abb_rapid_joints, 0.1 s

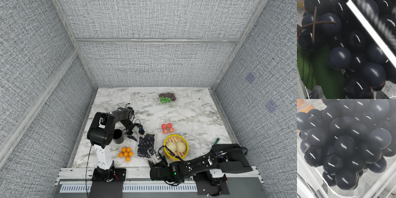R joints 94 93 39 -3 38 45, 80 42 49, 58 47 -67, 61 -79 -3, 47. L joints -16 109 63 -58 40 113, 227 125 42, -37 -56 -74, -83 55 -1, 70. Camera -114 69 889, 63 -1 -77, -1 -100 0
T_ROB_R: MoveAbsJ [93.6,92.7,38.9,-2.5,38.2,44.8], vmax, fine, tool0;
T_ROB_R: g_MoveTo 46.7;
T_ROB_L: MoveAbsJ [-16.1,108.9,63.0,-58.4,39.9,112.7], vmax, fine, tool0;
T_ROB_L: g_MoveTo 70.1;

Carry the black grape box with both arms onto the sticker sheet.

T_ROB_R: MoveAbsJ [93.1,93.6,37.0,0.8,40.6,44.5], vmax, fine, tool0;
T_ROB_R: g_MoveTo 46.0;
T_ROB_L: MoveAbsJ [-16.6,110.2,61.9,-59.6,40.8,113.1], vmax, fine, tool0;
T_ROB_L: g_MoveTo 69.0;
